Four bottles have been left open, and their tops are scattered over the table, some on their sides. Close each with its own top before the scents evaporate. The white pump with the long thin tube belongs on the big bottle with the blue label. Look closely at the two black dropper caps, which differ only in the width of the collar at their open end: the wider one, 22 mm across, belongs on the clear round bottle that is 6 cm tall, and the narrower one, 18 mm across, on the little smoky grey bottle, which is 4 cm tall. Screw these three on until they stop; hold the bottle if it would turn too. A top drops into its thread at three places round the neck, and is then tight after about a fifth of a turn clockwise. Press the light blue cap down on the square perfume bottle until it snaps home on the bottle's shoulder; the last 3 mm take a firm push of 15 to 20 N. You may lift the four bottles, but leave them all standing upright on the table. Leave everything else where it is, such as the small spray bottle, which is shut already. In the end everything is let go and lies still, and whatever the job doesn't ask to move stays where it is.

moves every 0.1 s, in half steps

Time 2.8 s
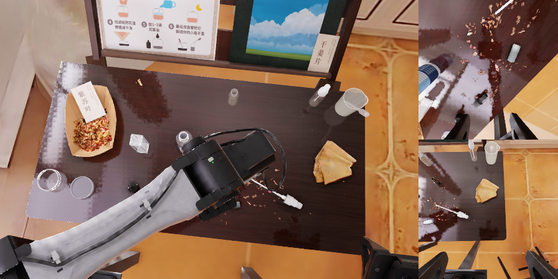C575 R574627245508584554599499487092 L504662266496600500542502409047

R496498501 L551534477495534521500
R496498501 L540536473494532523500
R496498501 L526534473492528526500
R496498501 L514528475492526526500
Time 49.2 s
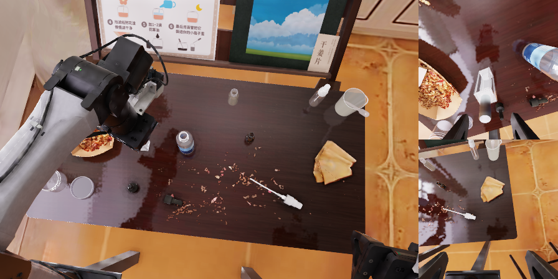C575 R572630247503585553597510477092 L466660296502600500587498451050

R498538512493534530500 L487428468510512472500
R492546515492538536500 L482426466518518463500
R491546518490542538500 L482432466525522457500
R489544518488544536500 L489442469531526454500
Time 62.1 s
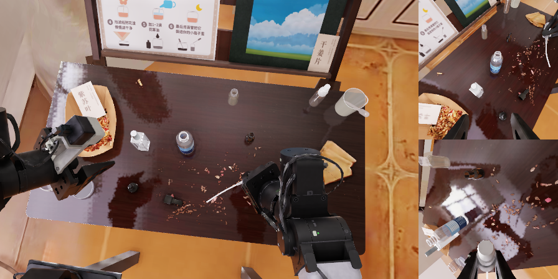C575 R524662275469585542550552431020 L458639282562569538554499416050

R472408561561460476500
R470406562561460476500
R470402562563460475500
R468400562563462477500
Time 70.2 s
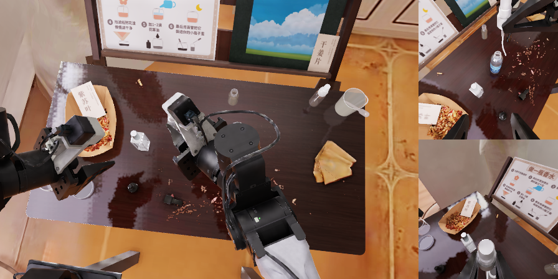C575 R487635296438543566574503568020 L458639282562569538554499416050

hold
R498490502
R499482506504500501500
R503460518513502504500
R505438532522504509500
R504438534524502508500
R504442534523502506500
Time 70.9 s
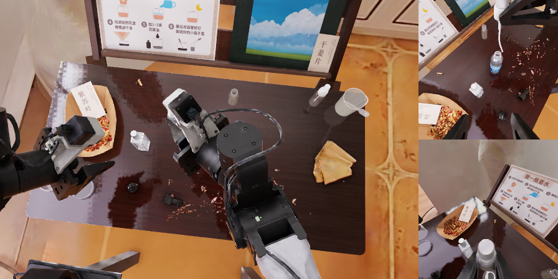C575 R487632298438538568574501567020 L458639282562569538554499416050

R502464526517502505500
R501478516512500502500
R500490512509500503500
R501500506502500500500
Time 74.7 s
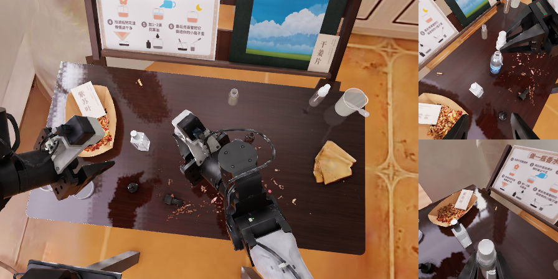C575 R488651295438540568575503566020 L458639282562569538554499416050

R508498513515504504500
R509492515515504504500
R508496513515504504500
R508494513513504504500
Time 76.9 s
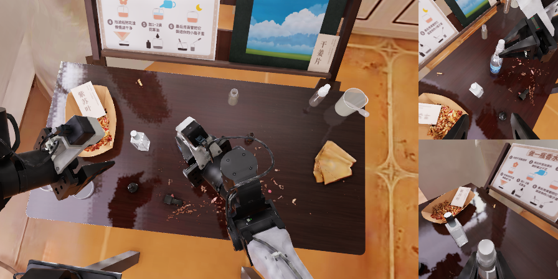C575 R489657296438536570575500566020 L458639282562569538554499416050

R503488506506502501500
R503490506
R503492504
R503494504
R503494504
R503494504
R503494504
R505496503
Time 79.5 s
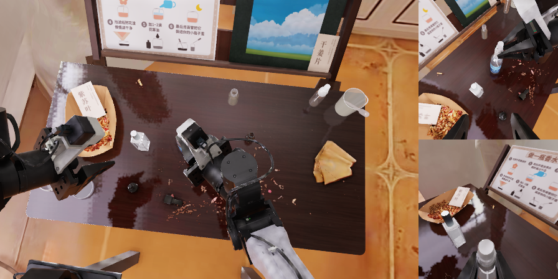C575 R489659296438534571575499566020 L458639282562569538554499416050

R500522500500500498500
R500518500
R500514500
R500510500498500500500
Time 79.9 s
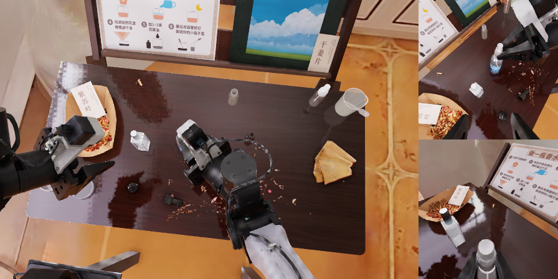C575 R489660297438534571575498566020 L458639282562569538554499416050

R500508500
R500510500
R500508500
R500508498
R500506498
R500506498
R500506498
R500506498
R500506498
R500506498
R500506500
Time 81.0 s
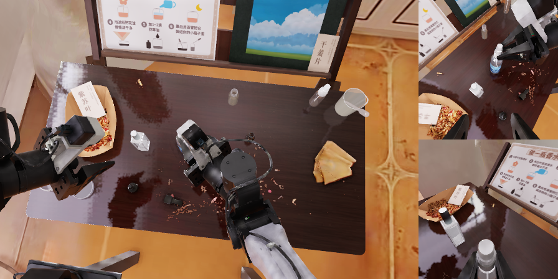C575 R489661297438534571575498566020 L458639282562569538554499416050

R500506500
hold
hold
hold
hold
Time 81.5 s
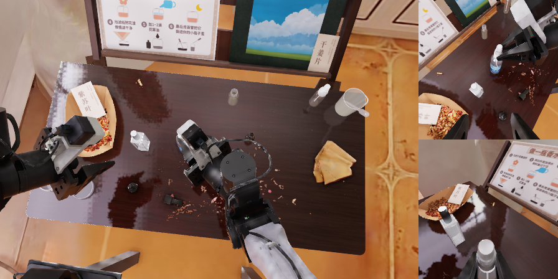C575 R489661297438534571575499566020 L458639282562569538554499416050

R500500500500500500536
R500500500500500500536
R500500500500500500521
hold
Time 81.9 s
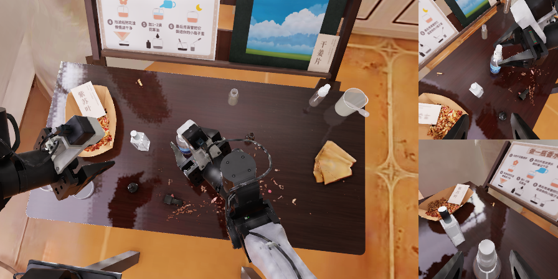C575 R489661297438534571575499566055 L458639282562569538554499416050

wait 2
R506498487498498500500 L500504500496496501500
R512494474496496501500 L498506502490490504500
R529476457496496499500 L505508505480482501500
R542452446499496496500 L507508507471474499500
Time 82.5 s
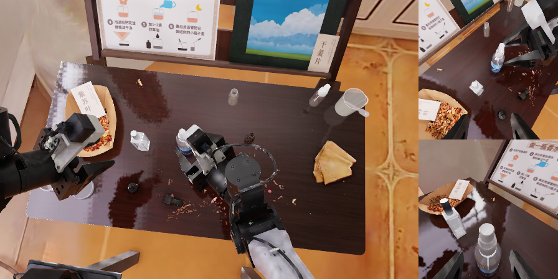C575 R492661293439536571575500566055 L458640283560571538558495419050

R531452456501494496500 L509504507473480498500
R536460458494494489500 L508502509473478496500
R541476457483494483500 L509500507471476497500
R547470456481496481500 L511502504471476497500
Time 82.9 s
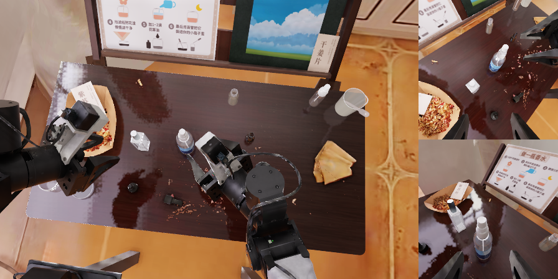C575 R500654288441538571576497565055 L459640284558574535565485426050

R552450457482496479500 L513502506469474497500
R553446455480494477500 L511502506469472499500
R560454447474494476500 L511502506467472499500
R561460439470492479500 L511504504469472499500
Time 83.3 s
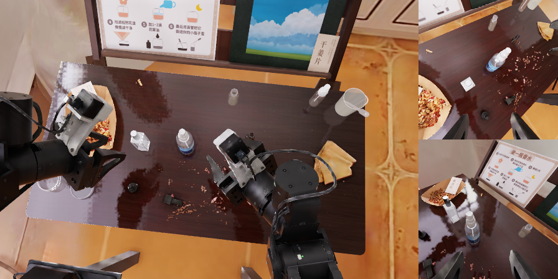C575 R510644286447547571577492563055 L462640284555577532573474437050

R560464433466490481500 L509504505469470499500
R557464428467488483500 L511506504468470501500
R554460424468486489500 L511504506468468501500
R554460420468486493500 L513504508466466502500
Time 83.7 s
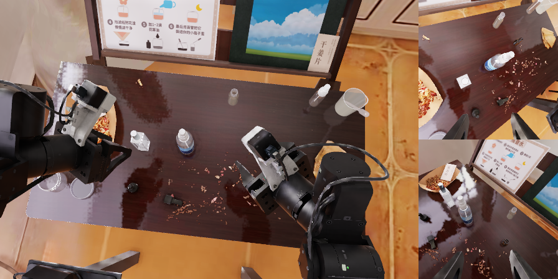C575 R523637281453559565577493563055 L464641285552581528580466451050

R535470427471486497500 L509506505470470503500
R514494435476484500500 L509506507468466503500
R498516441478484504500 L511506506466462504500
R492518453483488505500 L513506506464458506500
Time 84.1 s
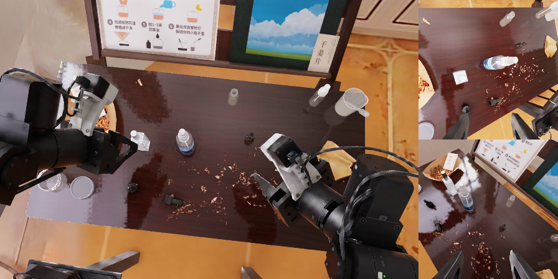C575 R529635276453565560576495565055 L466641286548584524586460469050

R490514465489490506500 L515508506463456506500
R488516474488492504500 L513510506463452508500
R490520479487496504500 L511510506463450508500
R490520479487498504500 L511510506463450510500
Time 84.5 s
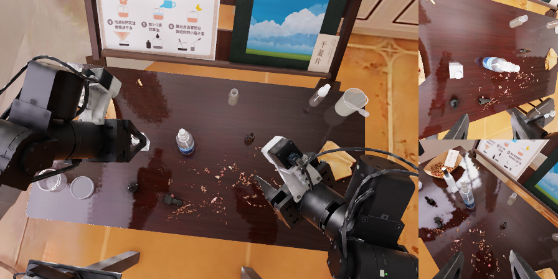C575 R529637276452566558575496566055 L470641288543588519590458494050

R490516479488498504500 L511510506463448512500
R492510479490498504500 L511512506466448514500
R492506479490498504500 L511514504466448514500
R492506479490496504500 L509514503468446515500
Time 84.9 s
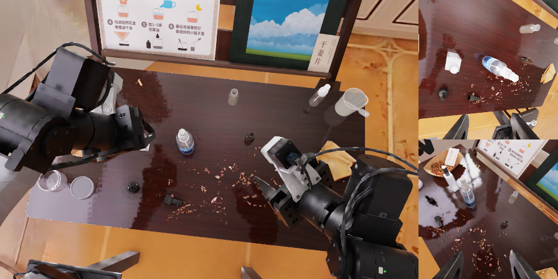C575 R529638275452567557575497566055 L474641290537592515590461521050

R490506479490498504500 L509512505470446517500
R490506479490498504500 L509512503471444519500
R492506479492498503500 L509514503473444519500
R492506479492498503500 L507516503473444521500
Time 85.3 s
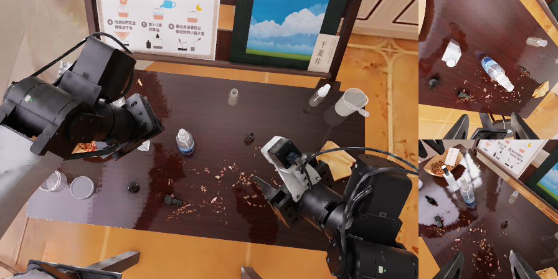C575 R529638275452567557575497566055 L478642292530595512583468546050

R490506479492498503500 L504516501475444522500
R490504479492498503500 L505516503478442524500
R493504481492498503500 L504516501478442524500
R493504481492498503500 L504516501480442526500
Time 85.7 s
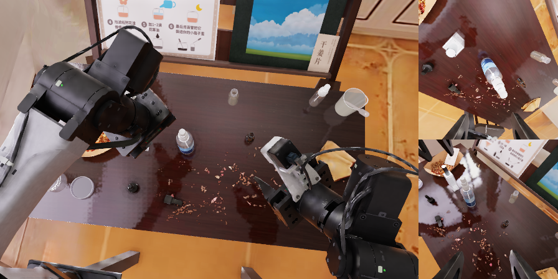C575 R529638275452567557575497566055 L482642294522597510570477568050

R491502481492498503500 L502516500482442527500
R493504481492498503500 L502518498484442527500
R493504481492498503500 L500518498485442529500
R493504481492498503500 L504526497485442529500
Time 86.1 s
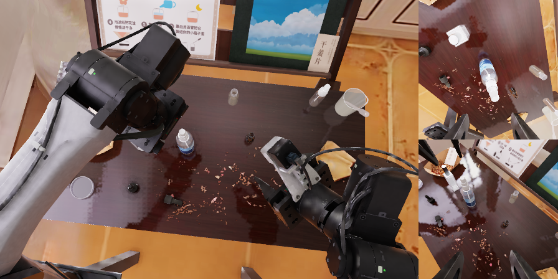C575 R529638275452567557575497566055 L486643296514599509551486585050

R493502481492498503500 L507534495481442530500
R491504481492498503500 L505536491483448529500
R491502481492498503500 L501532492486454527500
R493502481492498503500 L496530490487466522500
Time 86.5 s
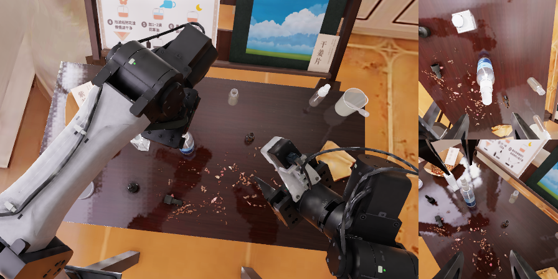C575 R529638275452567557575497566055 L490647297506600505530493595050

R493502481492498503500 L494528491489478518500
R493502481492498503500 L490526491489488518500
R493502481492498503500 L492528491488494516500
R493502481492498503500 L494528491488496514500
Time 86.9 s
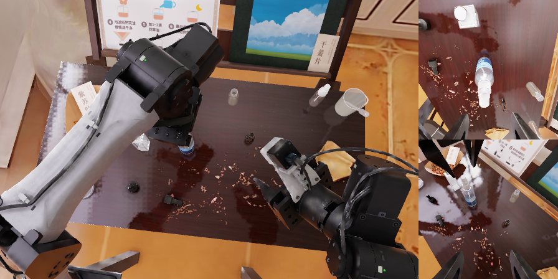C575 R529639275452567556575498566055 L491649298505600504524495597050

R493500483494498503500 L496528488488498512500
R494498487 L496526488488500512500
R494498487 L496516488491500510500
R494498489 L494508489493502507500
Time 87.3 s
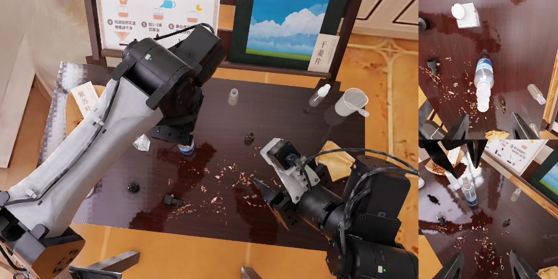C575 R529639274452568556575499566055 L492650298504600502523497597050

R494498489 L494506489493502507500
R494498489 L494508489493502507500
R494498489 L494508489493500507500
R494498489 L492508489493500507500
R494498489 L492508489493502507500
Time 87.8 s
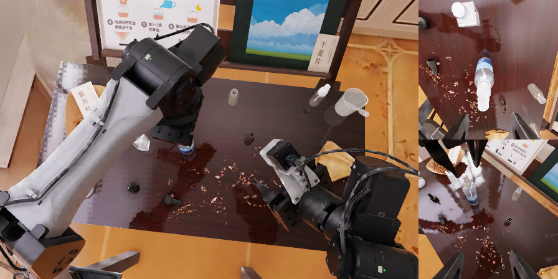C575 R529639274452568555575500566055 L492650298505600502523497597050

R494496491 L492508489493502507500
R495494495 L494508489493502509500
R495492497 L492508489493502509500
R495492497 L492508489493502509500
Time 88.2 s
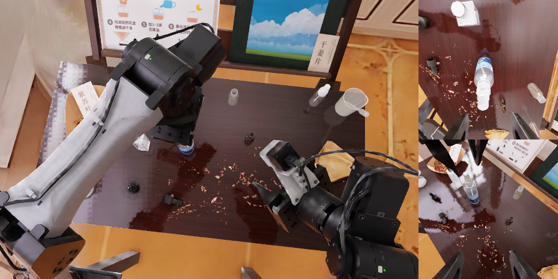C575 R528639273452569554575501566055 L492650298505600502523497597050

R495492497 L492508489493500509500
R495492497 L492508489493500509500
R495492497 L492508489493500509500
R496492499 L490508489493502509500
R496492499 L490508489493502509500
R496494499 L490510489493502509500
R498494498 L490512487491500510500
R498494498 L490512489493500509500
R498494498 L490512489493500509500
R498494500 L490512489493502509500
R498494500 L490512489493502509500
R498494500 L490512489493502509500
R498496500 L490512489493500509500
R498496500 L490512489493500509500
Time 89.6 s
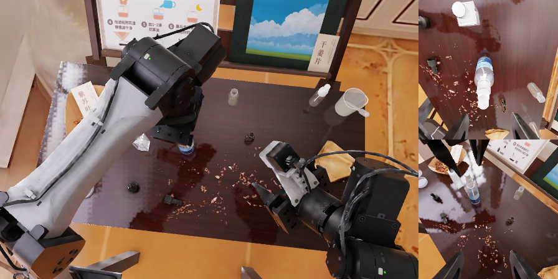C575 R528639273451569554575501567055 L492649298505600502523497597050

R498496500 L492512489493500509500
R498496500 L492512491493502509500
R498496500 L492510491493502507500
L493510493495502507500
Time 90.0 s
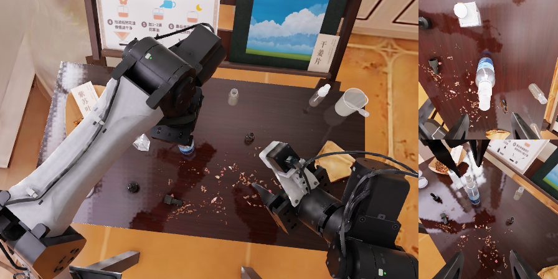C575 R528639273451568554575501567055 L492650298504600501523498597050

L493508493495500507500
L495508493495500507500
L495508493495500507500
L493508493495502507500
L493510493495502507500
L493510493495502507500
L493510493495500507500
L495510493495500507500
L491530485489502510500
L490546479486502512500
L490552477486502514500
L498544488495502505500
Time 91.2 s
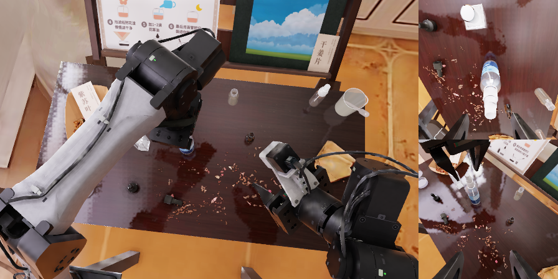C575 R528639273451568554575501567055 L491653296501600497524502597050

L511528502507502495500
L513524508511502492500
L514514510513502490500
L513500508513502490500
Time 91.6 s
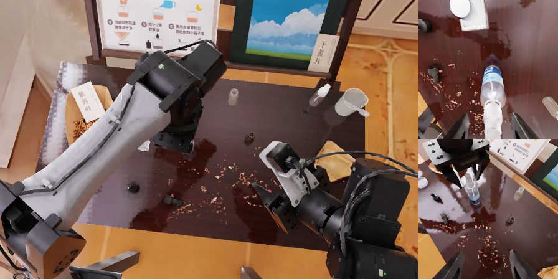C575 R528639273451568554575501567055 L491660296501600497524503597050

L511498504511502492500
L509494503509502492500
L504496499506502497500
L502498500502500498500
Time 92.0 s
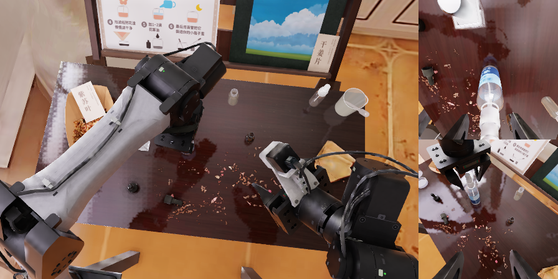C575 R528639273451568554575501567055 L491661296502600498524502597050

L500498500
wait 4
L500498498502500500495
L500498498502500500495
L500496500502500500492
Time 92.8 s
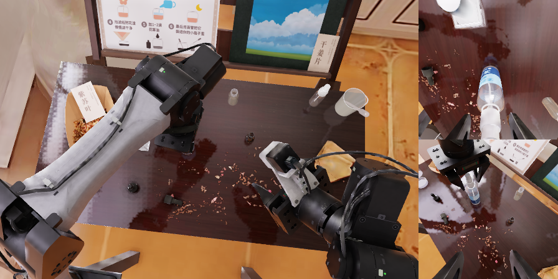C575 R528639273451568554575501567055 L491662296502600498524502597044

L500494500502500500492
L500494500502500500492
L500494500502500500492
L500494500502500500492
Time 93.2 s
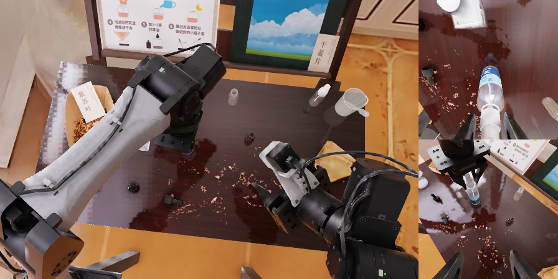C575 R528639273451568554575501567055 L491662296502600498524502597032

L500494500502500500492
L500494500502500500492
L500494500502500500492
L500494500502500500492
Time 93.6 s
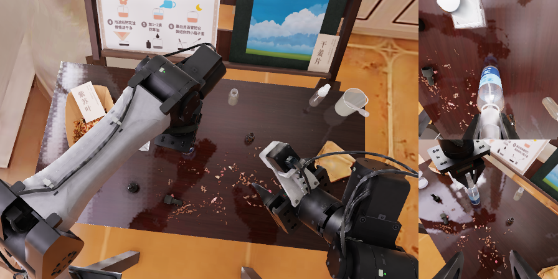C575 R528639273451568554575501567055 L491662296502600498524502597022

L500494500502500500492
L500494500502500500492
L500496500500500500495
L500498500500500500495
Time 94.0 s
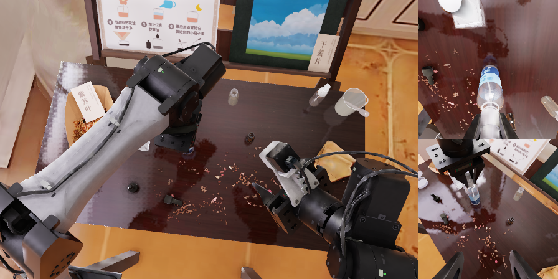C575 R528639273451568554575501567055 L491661296502600498524501597021

L498512498498500502506
L497520496497500505500
L495528497495500505500
L497530496495500505500
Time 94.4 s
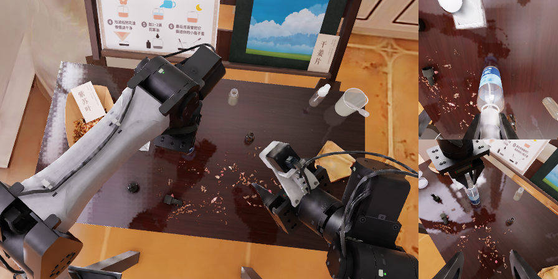C575 R528639273451568554575501567055 L491662296502600498524501597021

L497526496495500505500
L495526497495500505500
L495526495495522505500
L495526495495544505500
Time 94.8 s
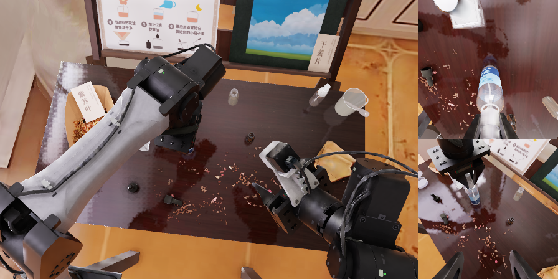C575 R528639273451568554575501567055 L491662296502600498527501596021

L495526495495562505500
L495526495495572505500
L495526495495578505500
L495526497495580505500
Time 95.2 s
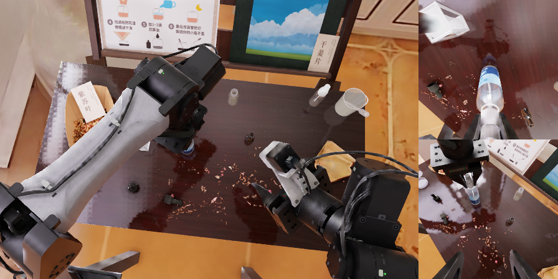C575 R528639273451568554575501567055 L491662296502600498556500583021

L495524497495582505500
L495524497495582505500
L495524497495582505500
L495524497495582505500
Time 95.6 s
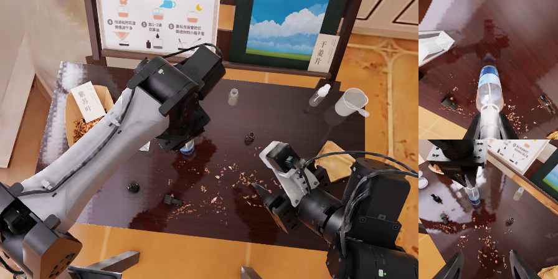C575 R528639273451568554575501567055 L491662296502600498582500557021

L495524497495584505500
L495524497495584505500
L495524497495582505500
L495524497495582505500
